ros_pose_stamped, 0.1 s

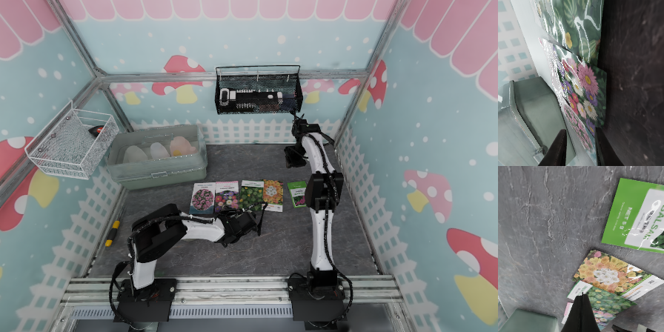R 488 -252 125, 10 19 -98, -95 -26 -15, 0. L 303 37 38, 82 21 -54, -55 3 -83, 27. Camera -119 -58 889, 62 -1 -78, -1 -100 0
right_pose: {position: {x: 0.4877, y: -0.2520, z: 0.1251}, orientation: {x: -0.794, y: 0.598, z: 0.019, w: 0.107}}
right_gripper: {position: 0.0000}
left_pose: {position: {x: 0.3032, y: 0.0374, z: 0.0382}, orientation: {x: -0.647, y: 0.591, z: -0.262, w: 0.405}}
left_gripper: {position: 0.0274}

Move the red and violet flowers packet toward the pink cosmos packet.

right_pose: {position: {x: 0.4877, y: -0.2520, z: 0.1249}, orientation: {x: -0.794, y: 0.598, z: 0.019, w: 0.107}}
left_pose: {position: {x: 0.2827, y: 0.0410, z: 0.0527}, orientation: {x: -0.653, y: 0.576, z: -0.268, w: 0.412}}
left_gripper: {position: 0.0282}
